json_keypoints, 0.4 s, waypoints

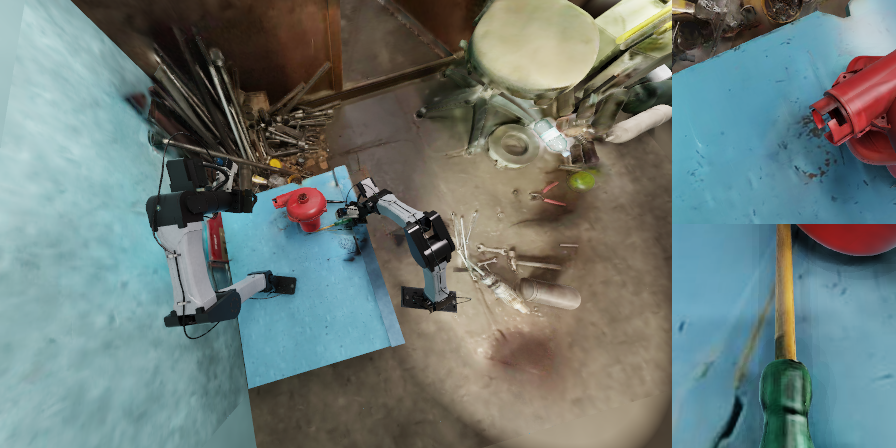R 293 37 23, -30 69 -65, 93 38 -3, 54. L 273 358 304, 44 -2 -90, -3 -100 0, 92. Camera 67 -5 885, 24 9 -97, 9 -99 -7
{"right": {"points": [328.8, -46.4, 101.0, 258.6, 23.0, 23.6, 326.8, 50.8, 21.7]}, "left": {"points": [219.5, 360.2, 412.0, 270.8, 302.0, 304.6, 274.4, 414.1, 304.1]}}

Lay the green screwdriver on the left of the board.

{"right": {"points": [330.1, -46.5, 100.4, 277.1, 30.2, 22.9, 308.5, 43.5, 22.1]}, "left": {"points": [219.5, 360.2, 412.0, 270.8, 302.0, 304.7, 274.5, 414.1, 304.2]}}
